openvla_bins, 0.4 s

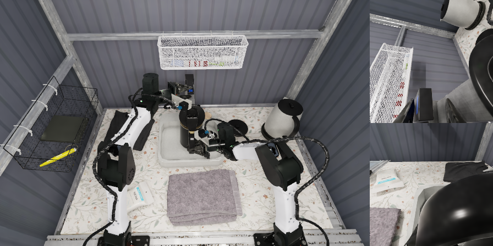R 22 119 919, -98 14 14, -1 -76 65, 19. L 19 -135 853, 90 -22 39, -5 81 58, 41. Camera 888, -1 -64 -77

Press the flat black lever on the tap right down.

127 129 128 127 128 127 0 128 128 128 128 128 127 114
